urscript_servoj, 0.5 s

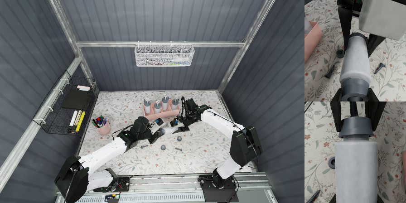R joints 24 95 71 -51 -42 -84, 271 -64 149, -9 69 -72, 93 32 20, 43. L joints -41 71 43 -7 19 11, 237 17 183, 36 -77 -53, -90 -44 3, 31. Camera -127 74 900, 64 -1 -77, -2 -100 0
servoj([0.4257, 1.6605, 1.2411, -0.8834, -0.7278, -1.4663]) # right
rq_move(138) # right
servoj([-0.7192, 1.2375, 0.7549, -0.1282, 0.3395, 0.1920]) # left
rq_move(170) # left

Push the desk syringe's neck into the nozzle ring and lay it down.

servoj([0.4283, 1.6408, 1.2448, -0.8823, -0.7386, -1.4798]) # right
rq_move(180) # right
servoj([-0.7284, 1.2406, 0.7678, -0.1138, 0.3360, 0.2049]) # left
rq_move(201) # left
